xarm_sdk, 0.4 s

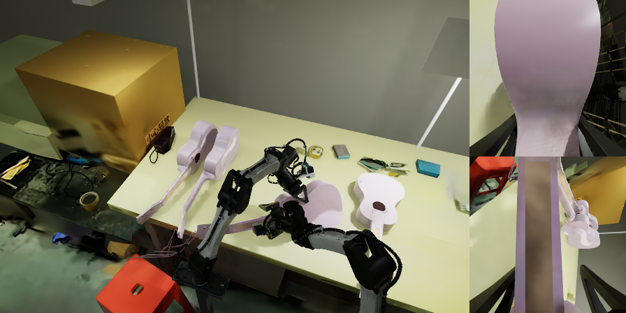R 279 146 119, 32 82 -47, 46 30 83, 89. L 408 16 147, -11 -71 -69, -65 -48 59, 67. Camera -387 12 1136, 66 25 -71, 36 -93 0
right.set_servo_cartesian([279.2, 146.5, 119.1, 119.5, -16.4, 149.6])
right.set_gripper_position(803)
left.set_servo_cartesian([408.1, 15.9, 146.5, 139.7, -24.6, -34.5])
left.set_gripper_position(607)

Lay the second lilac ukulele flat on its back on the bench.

right.set_servo_cartesian([277.6, 146.7, 111.5, 120.3, -16.5, 149.7])
right.set_gripper_position(417)
left.set_gripper_position(240)
